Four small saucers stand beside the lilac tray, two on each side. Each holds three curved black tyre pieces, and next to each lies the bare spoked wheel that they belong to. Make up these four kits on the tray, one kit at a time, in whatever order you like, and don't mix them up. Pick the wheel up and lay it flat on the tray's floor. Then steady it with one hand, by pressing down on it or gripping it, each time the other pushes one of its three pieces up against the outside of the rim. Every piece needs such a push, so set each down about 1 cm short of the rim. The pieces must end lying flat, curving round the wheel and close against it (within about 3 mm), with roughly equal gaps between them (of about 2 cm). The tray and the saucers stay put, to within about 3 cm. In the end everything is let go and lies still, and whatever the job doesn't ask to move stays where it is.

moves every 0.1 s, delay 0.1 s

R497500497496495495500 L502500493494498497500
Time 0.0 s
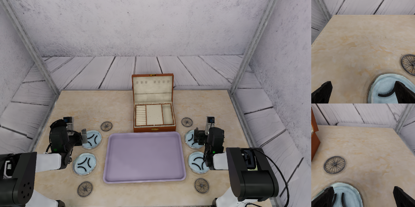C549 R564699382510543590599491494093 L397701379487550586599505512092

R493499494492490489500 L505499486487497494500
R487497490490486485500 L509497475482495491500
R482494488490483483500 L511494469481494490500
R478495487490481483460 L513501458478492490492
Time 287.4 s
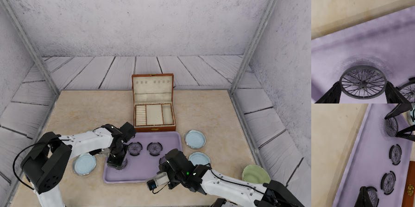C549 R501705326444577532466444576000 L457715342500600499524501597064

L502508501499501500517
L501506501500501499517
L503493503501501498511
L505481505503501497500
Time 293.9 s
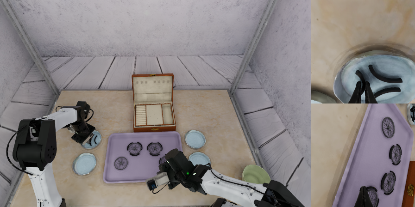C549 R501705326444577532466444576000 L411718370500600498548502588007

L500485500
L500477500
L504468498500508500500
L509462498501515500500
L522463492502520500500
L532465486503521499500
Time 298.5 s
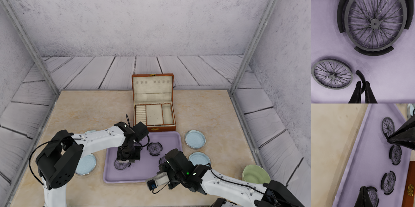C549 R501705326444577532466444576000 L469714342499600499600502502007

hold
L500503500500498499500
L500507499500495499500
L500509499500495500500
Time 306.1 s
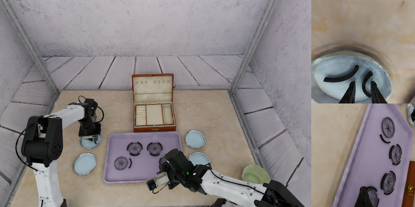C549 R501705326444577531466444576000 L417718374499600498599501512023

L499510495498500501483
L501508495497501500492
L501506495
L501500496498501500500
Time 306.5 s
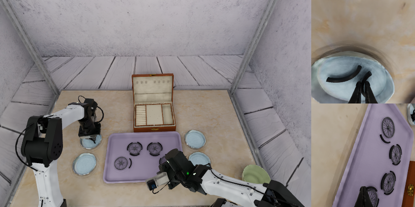C549 R501705326444577531466444576000 L417718374499600499599501512007

L501494499500500500500
L501485499
L501476500
L502471499500508500500
L504467500501515500500
L512465495502521500500
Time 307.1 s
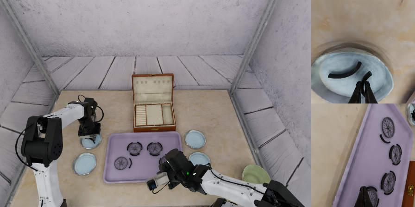C549 R501705326444577531466444576000 L417716374499600497600502509007

L519464489503524499500
L527465483503526499500
L533469479503527499500
L535477474502526500500
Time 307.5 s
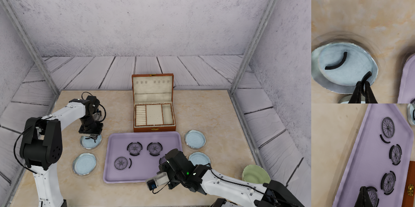C549 R501705326444577531466444576000 L422711372499600498599501487007

L534483473501526500500
L533485474502525500500
L532485476503525499500
L532485477503524499500
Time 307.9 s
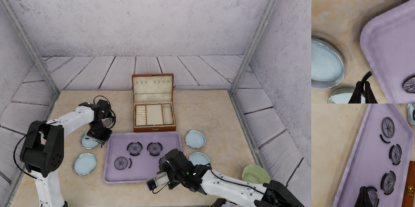C549 R501705326444577531466444576000 L434709363498600496592501461007

L533485480504524498500
L523485488505517498500
L520489489505516498500
L519491490504515498500
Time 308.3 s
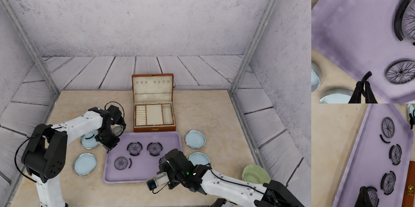C549 R501705326444577531466444576000 L443709356497600496581500441007

L520492490504514498500
L516490494504511498500
L511494497504511498500
L507496500504511498500
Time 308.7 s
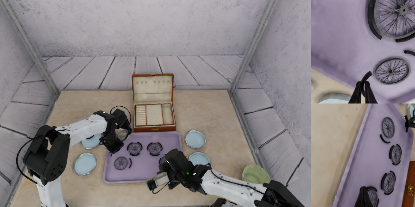C549 R501705326444577531466444576000 L448711353497600496572500431007

L505498500504511498500
L506499500504511498500
L506498501504510498500
L505498502504513498500
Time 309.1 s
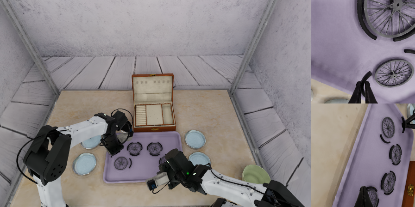C549 R501705326444577531466444576000 L448713352497600497566500425007

L505499502503516498500
L504500502503516499500
L504498501502512499500
L503497501502508499500
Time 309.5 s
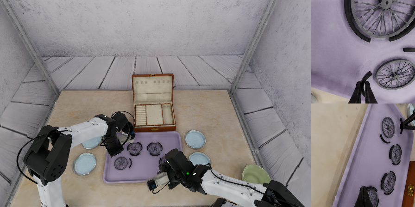C549 R501705326444577531466444576000 L449714353498600499556500417007

L503497500502505500500
L502497500501503500500
L502496499
L502496499
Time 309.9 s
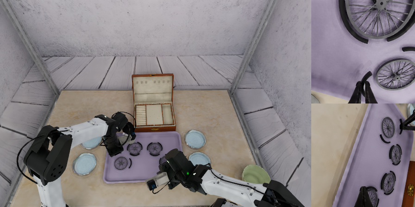C549 R501705326444577531466444576000 L449715353499600500552500415007

L502496499
L501496500
L500496501
L500496501
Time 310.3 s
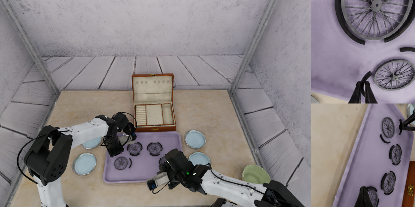C549 R501705326444577531466444576000 L450715353499600500551500414007

L500496501
L500496501
L500496501
L500496502
L501497502
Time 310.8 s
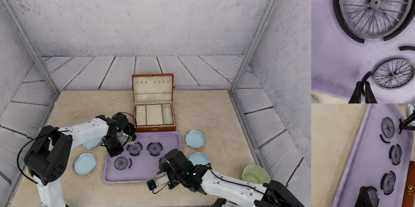C549 R501705326444577531466444576000 L449715352498600499551500414007

L501497502
L501497502
L501497502
L501498502
hold
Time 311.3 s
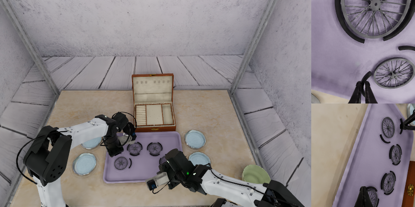C549 R501705326444577531466444576000 L450714352499600500551500414007

hold
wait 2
L501505499500496500500
L503509498500492500500
L502512499500493500500
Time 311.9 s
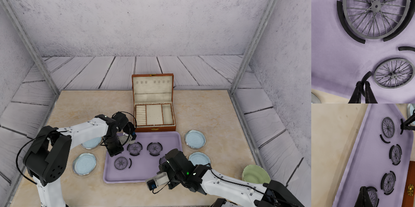C549 R501705326444577531466444576000 L450714353499600500552501415007

L501514498500495500500
L499514497499497501500
L498514495498498501500
L498512495
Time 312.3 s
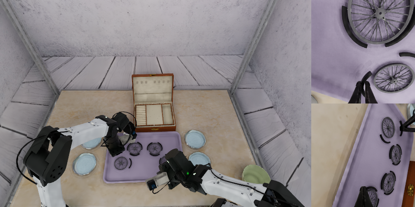C549 R501705326444577531466444576000 L451714353500600502555502417007

L497513495498498502500
L497513494497499502500
L497513494497499502500
L497511495497499501500
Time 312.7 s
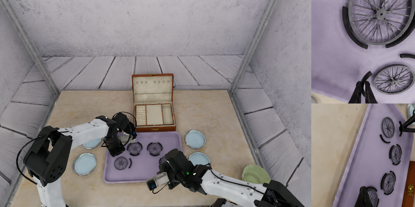C549 R501705326444577531466444576000 L451715353500600502556502417007

L498510496
L499507498499500501506
L500505500500500500506
L502492503502500499500
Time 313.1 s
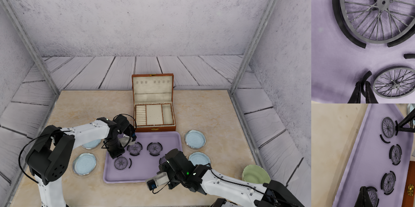C549 R501705326444577531466444576000 L450718352499600500556501417010

L503481505503500498500
L502477503501500499500
L500474500500500500500
L496469503
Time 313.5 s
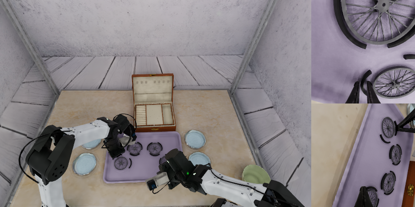C549 R501705326444577531466444576000 L450717352499600500557501417012

L491465505
L481466513
L470469521502502499500
L470475520
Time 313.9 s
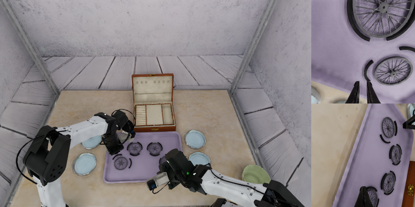C549 R501705326444577531466444576000 L448711354498600499557500418012

L468481519501504499512
L468484520501505499512
L467486522501505499506
L464489525501504499500
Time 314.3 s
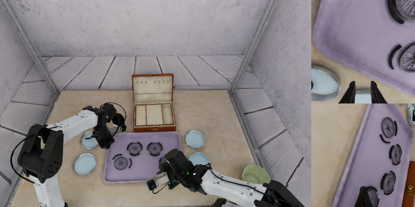C549 R501705326444577531466444576000 L437708361498600500558501419023

L464493524500505499500
L465496522499505500500
L465497522499505500500
L466497522499505499500
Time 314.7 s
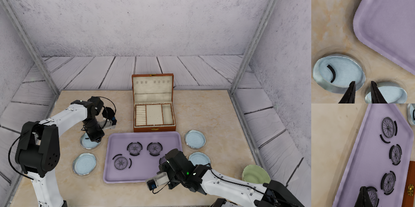C549 R501705326444577531466444576000 L424707369498600501558502419023

L468497520500505499500
L476497514499505499500
L483501510499505499500
L488504508499505499500
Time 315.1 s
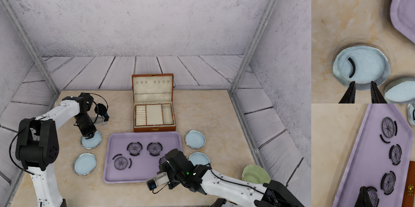C549 R501705326444577531466444576000 L415708375498600501557502418023

L489506508499504499500
L489506509
L490503510
L494500509502502499500
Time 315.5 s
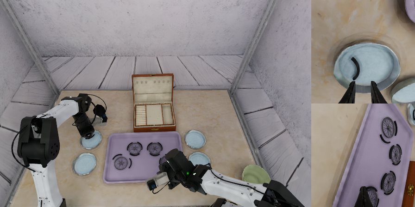C549 R501705326444577531466444576000 L411711375498600498555499417023

L496499508503502499500
L498501507503502499500
L498504506
L498507504
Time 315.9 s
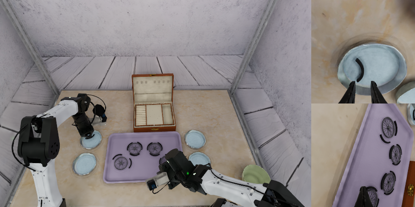C549 R501705326444577531466444576000 L411712377498600500555501416023

L498507501
L498506500
L498503499
L498502500
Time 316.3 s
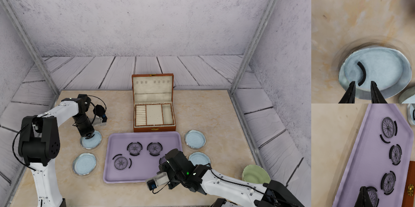C549 R501705326444577531466444576000 L411713378498600501554502416023

L498501499
L498501499
L498501499
L499501499
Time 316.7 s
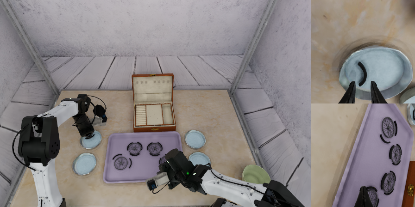C549 R501705326444577531466444576000 L410714378498600501554502416023

hold
hold
hold
hold
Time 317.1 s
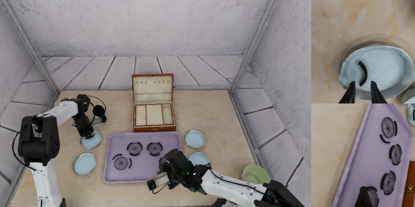C549 R501705326444577531466444576000 L410714378498600501554502416023

L503503499
L505506499
L505510499
L505512500
L504513501500500500500
L504512501500500500500
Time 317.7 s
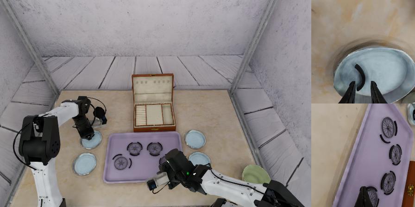C549 R501705326444577531466444576000 L410717377498600499553500416023

L504510501
L504510500499500500500
L503510499
L503510499
L503510499
L503510499
L503511499
L503511499
L504510499499500500483
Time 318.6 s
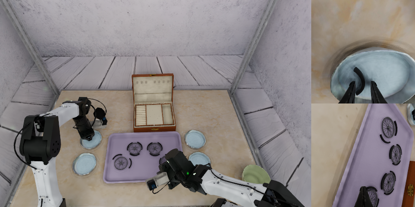C549 R501705326444577531466444576000 L410718377498600499554500416023

L504510498498500500483
L504509497498500500492
L503507497
L503500499499499500500
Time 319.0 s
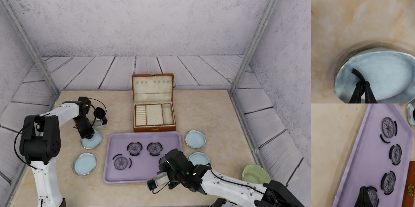C549 R501705326444577531466444576000 L410718377498600500554501416007

L503494501500499500500
L503485501
L503477501
L505469498500507500500
L508464496501515499500
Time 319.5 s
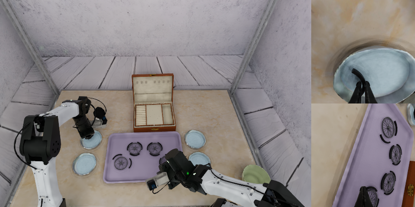C549 R501705326444577531466444576000 L410717377498600499553500415007

L517465484502520499500
L525464476503523499500
L526465475504520499500
L527472472504519499500
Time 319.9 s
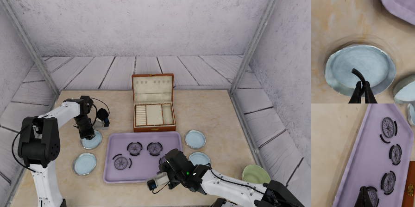C549 R501705326444577531466444576000 L415712372498600497538498408007

L527480471504517499500
L528485468503517499500
L530484471505517499500
L531484473506517498500
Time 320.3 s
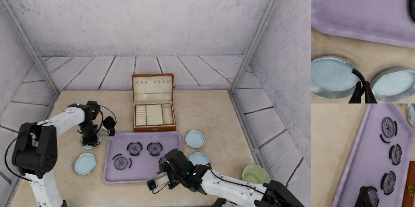C549 R501705326444577531466444576000 L423709360498600495520496402007

L530484474506517498500
L530485474506517498500
L531486473506517497500
L530487472506516497500
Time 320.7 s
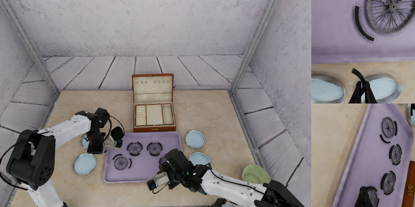C549 R501705326444577531466444576000 L433709350497600496502496400007

L530487472505516497500
L530488473505515497500
L529490475505514497500
L521490482505510497500
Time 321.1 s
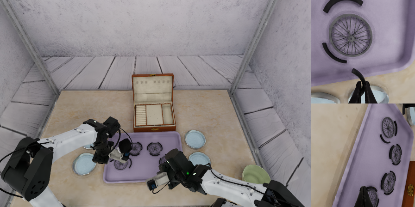C549 R501705326444577531466444576000 L443708339497600497483496402007

L516495488505509497500
L513498493505509497500
L512501494504510497500
L512499495504510497500
